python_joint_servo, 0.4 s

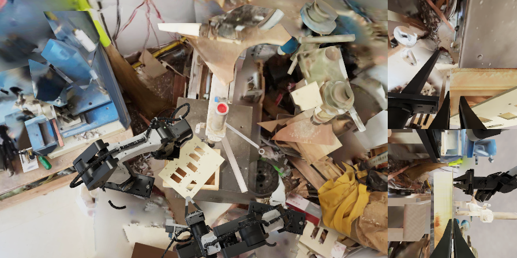R joints 123 120 45 -6 90 -9, -15 39 44, 84 55 0, 0 1 100, 2. L joints -43 78 42 -57 4 -52, 127 156 36, -9 -2 -100, 17 -99 0, 14. Camera -126 -15 1419, 26 7 -96, 23 -97 -1
right.servo_j([2.152, 2.099, 0.780, -0.106, 1.569, -0.155])
right.gripper.move(0.002)
left.servo_j([-0.746, 1.353, 0.729, -1.001, 0.069, -0.916])
left.gripper.move(0.014)

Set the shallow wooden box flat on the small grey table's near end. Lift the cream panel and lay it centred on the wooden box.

right.servo_j([2.152, 2.100, 0.783, -0.115, 1.569, -0.144])
right.gripper.move(0.000)
left.servo_j([-0.756, 1.356, 0.729, -1.006, 0.050, -0.935])
left.gripper.move(0.029)
